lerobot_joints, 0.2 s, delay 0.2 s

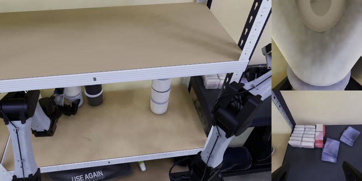R joints -64 92 94 -59 -49 -49, 276 -592 298, 84 0 -54, 0 -100 -1, 95. L joints -4 124 40 72 24 5, 470 208 48, 86 -46 -20, -47 -88 0, 87. Camera -346 -19 880, 71 -9 -70, -13 -99 0
{"right_j1.pos": -64.4, "right_j2.pos": 91.6, "right_j3.pos": 94.4, "right_j4.pos": -59.3, "right_j5.pos": -49.3, "right_j6.pos": -48.9, "right_grip.pos": 100, "left_j1.pos": -4.3, "left_j2.pos": 124.2, "left_j3.pos": 40.1, "left_j4.pos": 71.7, "left_j5.pos": 23.5, "left_j6.pos": 4.9, "left_grip.pos": 92}

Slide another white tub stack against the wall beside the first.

{"right_j1.pos": -64.4, "right_j2.pos": 91.6, "right_j3.pos": 94.4, "right_j4.pos": -59.3, "right_j5.pos": -49.3, "right_j6.pos": -48.9, "right_grip.pos": 100, "left_j1.pos": -3.3, "left_j2.pos": 124.8, "left_j3.pos": 42.5, "left_j4.pos": 71.0, "left_j5.pos": 28.6, "left_j6.pos": 5.0, "left_grip.pos": 80}
